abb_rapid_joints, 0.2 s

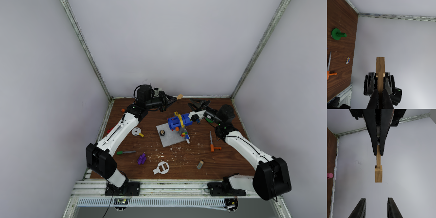R joints 16 76 52 32 -36 -73, 372 -96 362, 60 79 10, 12 -21 97, 31. L joints -26 92 89 -13 39 -83, 378 0 381, 39 -90 -20, 12 -17 98, 7. Camera -130 49 910, 64 2 -77, 0 -100 -2
T_ROB_R: MoveAbsJ [15.6,75.7,52.3,31.6,-36.2,-72.5], vmax, fine, tool0;
T_ROB_R: g_MoveTo 30.8;
T_ROB_L: MoveAbsJ [-26.2,91.7,89.2,-12.7,38.7,-83.1], vmax, fine, tool0;
T_ROB_L: g_MoveTo 7.3;

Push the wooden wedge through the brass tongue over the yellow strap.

T_ROB_R: MoveAbsJ [17.3,78.4,55.2,30.6,-33.8,-73.5], vmax, fine, tool0;
T_ROB_R: g_MoveTo 30.4;
T_ROB_L: MoveAbsJ [-26.2,91.7,89.2,-12.8,38.7,-83.1], vmax, fine, tool0;
T_ROB_L: g_MoveTo 0.0;
